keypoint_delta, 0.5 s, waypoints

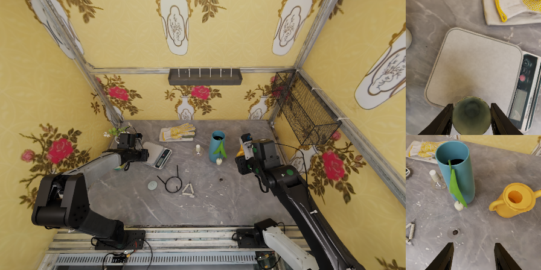R 168 558 329, -20 72 66, 96 0 28, 46. L -347 715 449, 3 84 54, 100 -2 -3, 43. Camera 800, -1 77 64, 100 1 0

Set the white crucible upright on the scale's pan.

R500500500504501501496501498 L497500503452497508539495505
